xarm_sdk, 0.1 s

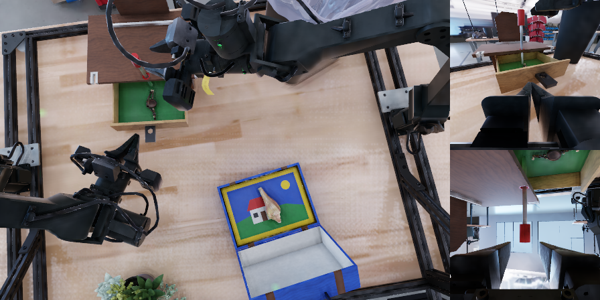R 154 87 202, 29 88 -37, -95 32 1, 37. L 40 170 82, 86 -45 -25, -46 -89 0, 0. Camera -121 -3 697, 17 -3 -98, -15 -99 0
right.set_servo_cartesian([154.3, 86.7, 202.4, 178.7, 68.2, -109.9])
right.set_gripper_position(390)
left.set_servo_cartesian([39.6, 169.6, 82.3, 179.1, -75.6, -26.7])
left.set_gripper_position(0)

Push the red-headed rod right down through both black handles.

right.set_servo_cartesian([160.5, 104.0, 196.2, 178.5, 68.2, -109.8])
right.set_gripper_position(383)
left.set_servo_cartesian([39.7, 169.7, 82.4, 179.2, -75.6, -26.8])
